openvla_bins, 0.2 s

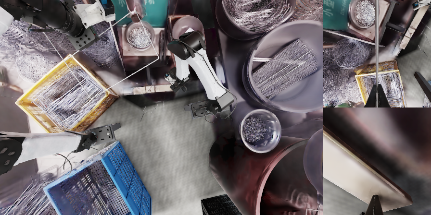R 108 -167 897, -8 0 100, 67 -74 6, 0. L -228 -237 370, 0 -27 96, 47 85 24, 4. Camera 974, 8 -2 -100

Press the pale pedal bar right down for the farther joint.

127 128 130 128 128 128 0 128 128 128 128 128 128 0
